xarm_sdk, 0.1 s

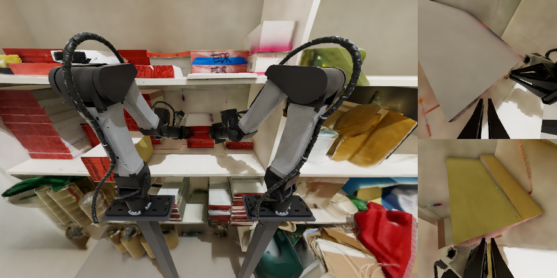R 355 -6 109, 75 52 -40, -36 -18 -92, 10. L 351 97 105, 58 -71 -40, -61 -71 36, 9. Camera -247 0 413, 87 0 -49, 0 -100 0
right.set_servo_cartesian([355.2, -6.3, 109.4, -113.4, 2.9, -56.4])
right.set_gripper_position(93)
left.set_servo_cartesian([350.6, 97.1, 104.7, 138.0, -57.6, -3.7])
left.set_gripper_position(86)

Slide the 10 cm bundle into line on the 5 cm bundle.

right.set_servo_cartesian([342.7, -5.6, 108.5, -113.4, 2.8, -56.6])
left.set_servo_cartesian([340.6, 101.9, 105.0, 139.1, -58.0, -4.2])
left.set_gripper_position(94)
